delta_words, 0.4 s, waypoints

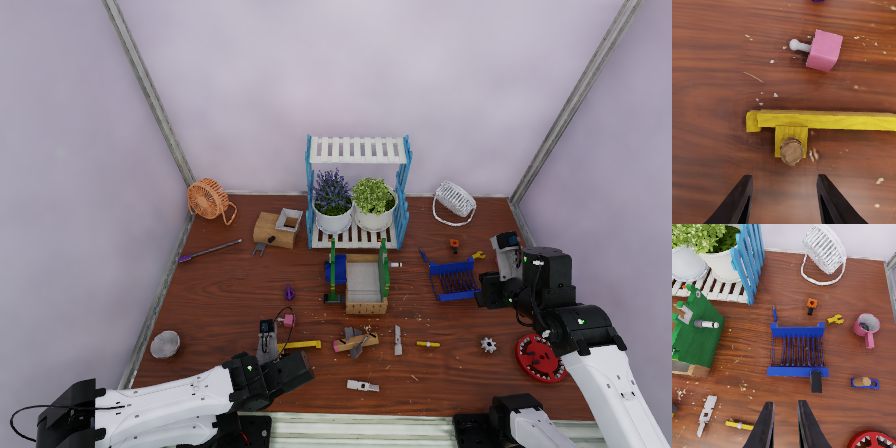R 329 641 375, -10 67 73, 99 0 13, 18. L -153 834 254, -6 84 54, 100 0 10, 46. Camera 882, 0 77 63, 100 0 0

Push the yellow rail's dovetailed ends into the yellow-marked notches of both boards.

R right 1 down 1 away 1 cw 1 open 1 L right 3 down 11 away 8 cw 1 tipright 1 open 1
